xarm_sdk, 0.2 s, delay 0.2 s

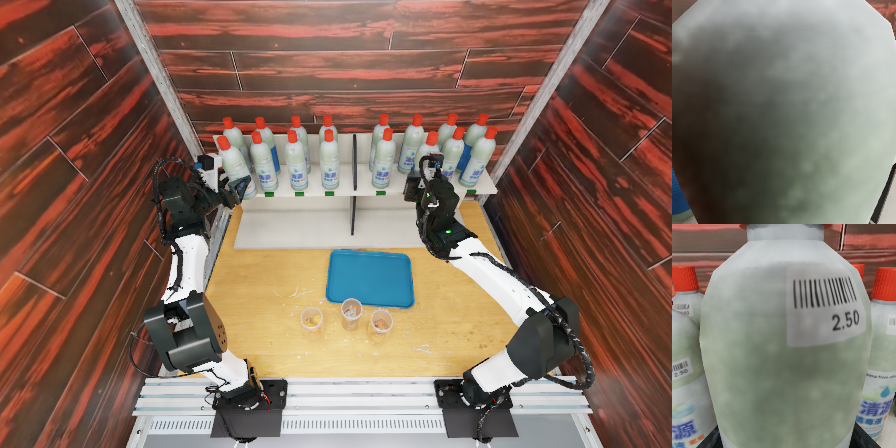R 484 -178 399, 99 -11 -1, -11 -99 0, 57. L 481 338 397, 83 -55 1, -55 -83 -2, 58. Camera -107 63 902, 63 1 -78, 0 -100 -1
right.set_servo_cartesian([484.4, -178.1, 399.4, 162.1, -89.6, 11.3])
right.set_gripper_position(528)
left.set_servo_cartesian([480.6, 337.9, 396.7, -55.6, -88.9, -158.0])
left.set_gripper_position(537)

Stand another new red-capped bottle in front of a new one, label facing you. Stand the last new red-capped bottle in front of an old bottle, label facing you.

right.set_servo_cartesian([497.0, -177.9, 382.8, 154.2, -87.9, 16.7])
right.set_gripper_position(422)
left.set_servo_cartesian([490.8, 340.7, 379.3, -231.8, -88.1, 16.8])
left.set_gripper_position(426)
